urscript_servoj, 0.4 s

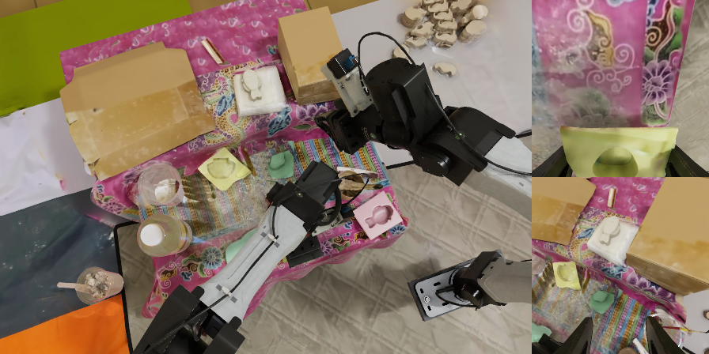R joints 26 84 71 -33 -3 7, 370 -135 216, 61 34 -72, 38 -92 -12, 48. L joints -56 123 91 -60 9 33, 200 -26 29, -14 -7 -99, -99 -1 14, 77. Camera 144 60 843, 24 -8 -97, -32 -95 0
servoj([0.4477, 1.4633, 1.2391, -0.5726, -0.0456, 0.1243]) # right
rq_move(121) # right
servoj([-0.9793, 2.1424, 1.5933, -1.0405, 0.1484, 0.5756]) # left
rq_move(43) # left

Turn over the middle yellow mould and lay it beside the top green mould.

rq_move(123) # right
servoj([-0.9797, 2.1518, 1.5954, -1.0426, 0.1446, 0.5935]) # left
rq_move(56) # left
